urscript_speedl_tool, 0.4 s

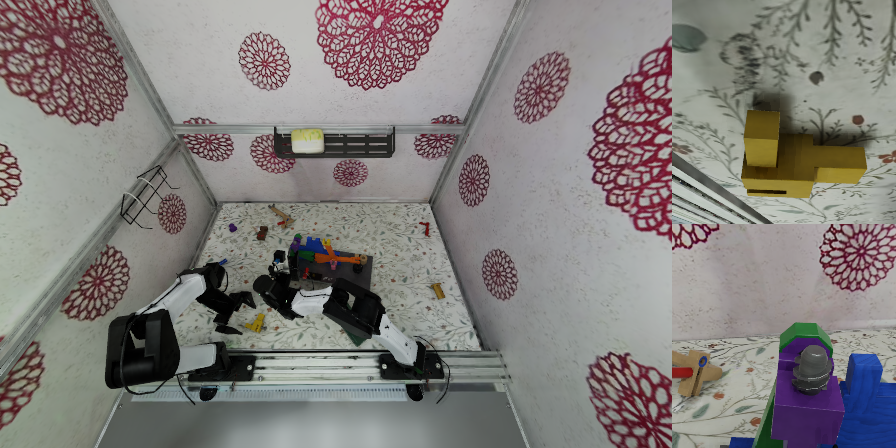R -167 727 457, 15 4 99, 99 -2 -15, 37. L -311 824 255, 48 86 -17, 27 4 96, 86. Camera 887, 0 77 64, 100 0 0

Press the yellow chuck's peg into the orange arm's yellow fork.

speedl(in_tool([-0.001, 0.001, 0.000, 0.00, 0.00, -0.01]), a=5) # right
rq_move(147) # right
speedl(in_tool([0.001, 0.001, 0.048, -0.01, -0.01, -0.01]), a=5) # left
rq_move(0) # left
